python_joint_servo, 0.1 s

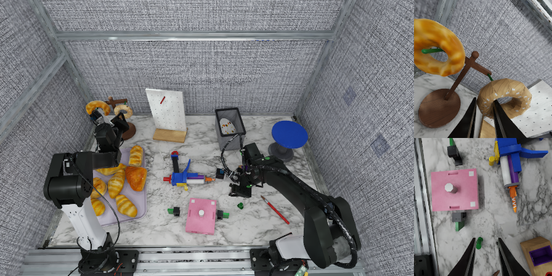R joints 20 78 52 -49 -25 -57, 230 -146 104, 6 46 -88, 99 -16 -1, 36. L joints 5 112 57 53 -1 -36, 550 348 200, 100 9 -3, 9 -81 58, 25. Camera -128 -44 878, 63 -1 -78, -1 -100 0
right.servo_j([0.348, 1.367, 0.901, -0.850, -0.429, -1.003])
right.gripper.move(0.036)
left.servo_j([0.082, 1.955, 1.001, 0.926, -0.018, -0.622])
left.gripper.move(0.025)

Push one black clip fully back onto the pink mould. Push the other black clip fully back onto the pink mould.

right.servo_j([0.447, 1.267, 0.778, -0.835, -0.343, -0.944])
left.gripper.move(0.000)
